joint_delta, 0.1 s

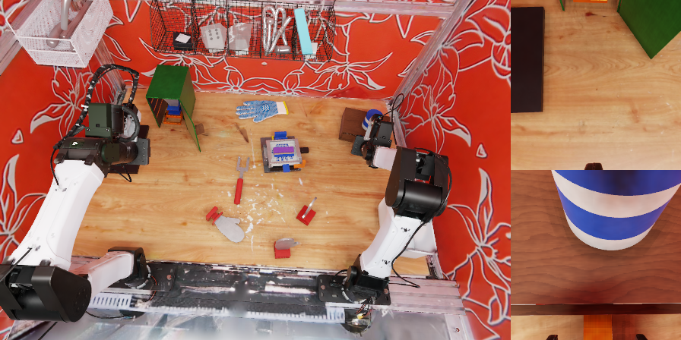R joints -10 116 64 7 2 2, 497 -395 38, 69 -15 -70, -21 -98 0, 45. L joints 1 64 62 -52 1 0, 295 310 217, 58 1 -82, 2 -100 0, 0. Camera -118 -13 857, 50 1 -86, 6 -100 2

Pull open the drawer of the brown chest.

R495537522511499489499
